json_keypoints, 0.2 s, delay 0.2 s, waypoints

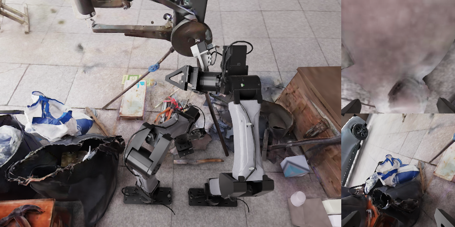R 272 30 431, 32 89 -33, 45 -45 -77, 91. L 219 -2 19, -1 -2 -100, -93 -38 2, 91. Camera -154 39 933, 52 1 -86, 3 -100 0
{"right": {"points": [233.8, -76.5, 471.6, 246.7, 55.1, 474.0, 297.4, 4.7, 388.7]}, "left": {"points": [220.8, 0.4, 139.0, 167.7, -23.4, 20.1, 270.9, 18.8, 17.9]}}

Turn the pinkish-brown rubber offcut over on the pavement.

{"right": {"points": [233.4, -76.3, 471.8, 246.5, 55.5, 474.1, 297.3, 4.3, 388.3]}, "left": {"points": [219.1, 3.0, 130.5, 167.1, -18.7, 10.6, 270.1, 25.4, 10.4]}}
